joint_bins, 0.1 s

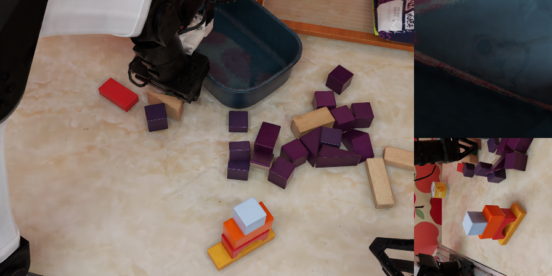R joints 65 12 23 -38 9 80, 110 -128 164, 51 73 -46, -4 -51 -86, 44. L joints -19 108 68 -32 -1 -4, 380 177 23, 29 -8 -95, -26 -96 0, 49. Camera -128 10 699, 53 13 -84, 24 -97 0

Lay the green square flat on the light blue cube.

128 128 128 128 128 128 121 128 128 128 128 128 128 47
